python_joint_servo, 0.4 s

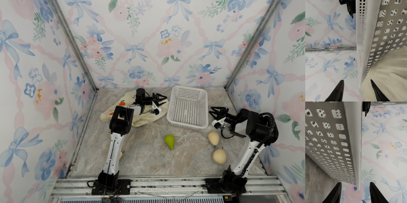R joints -25 123 49 65 -78 -97, 431 -327 103, 61 79 -4, 5 1 100, 43. L joints -16 145 98 41 67 97, 517 -9 119, 10 -99 -3, 2 3 -100, 42. Camera -114 80 865, 64 0 -77, -1 -100 -1
right.servo_j([-0.444, 2.138, 0.863, 1.126, -1.356, -1.688])
right.gripper.move(0.043)
left.servo_j([-0.275, 2.522, 1.719, 0.718, 1.172, 1.687])
left.gripper.move(0.042)

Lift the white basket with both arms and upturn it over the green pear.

right.servo_j([-0.445, 2.144, 0.887, 1.133, -1.352, -1.708])
right.gripper.move(0.042)
left.servo_j([-0.282, 2.549, 1.738, 0.714, 1.190, 1.692])
left.gripper.move(0.041)
